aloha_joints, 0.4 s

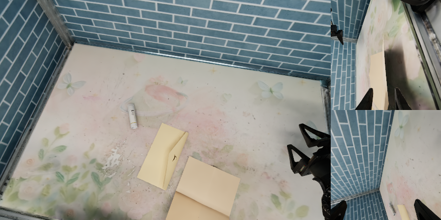R joints -19 83 42 14 -40 72, 408 -331 171, 85 39 -35, -32 -14 -94, 93. L joints -91 98 32 32 -35 51, 84 -88 64, 56 -70 -45, -50 15 -85, 32. Camera 159 6 763, 41 8 -91, 19 -98 0
[-1.596, 1.709, 0.567, 0.560, -0.616, 0.897, 0.35, -0.333, 1.455, 0.739, 0.239, -0.703, 1.253, 1.00]

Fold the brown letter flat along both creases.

[-1.586, 1.711, 0.558, 0.580, -0.612, 0.898, 0.34, -0.333, 1.455, 0.739, 0.239, -0.703, 1.253, 1.00]
